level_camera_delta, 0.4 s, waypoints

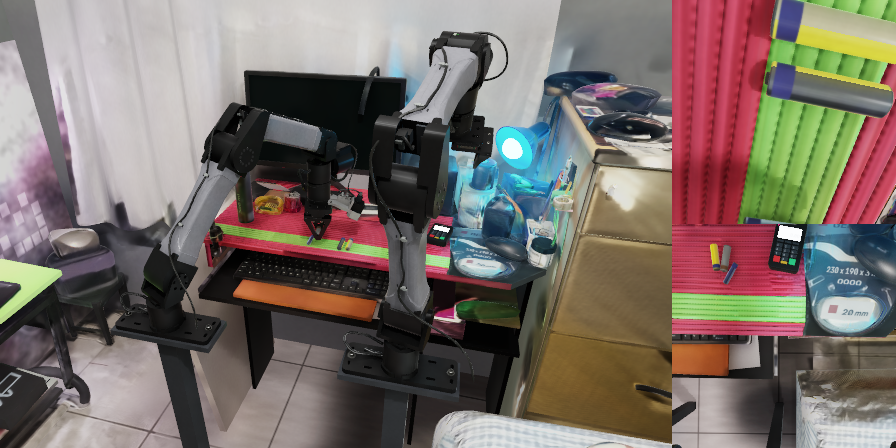R 224 353 873, 10 89 45, 97 1 -24, 92. L -42 629 1067, -1 100 1, -2 1 -100, 46. Camera 669, 0 50 87, 100 0 0

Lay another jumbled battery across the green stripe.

R500500500 L517494493504527496489
